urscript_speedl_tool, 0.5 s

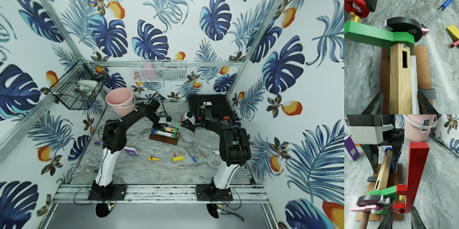R 83 685 464, -90 37 23, 25 1 97, 25. L -48 716 449, 60 78 -17, -24 -3 -97, 48. Camera 808, 0 78 63, 100 0 0

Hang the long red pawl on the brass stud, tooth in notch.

speedl(in_tool([0.000, 0.000, 0.000, 0.00, 0.00, 0.00]), a=5) # right
rq_move(255) # right
speedl(in_tool([-0.001, 0.001, 0.000, 0.00, 0.00, -0.01]), a=5) # left
rq_move(122) # left
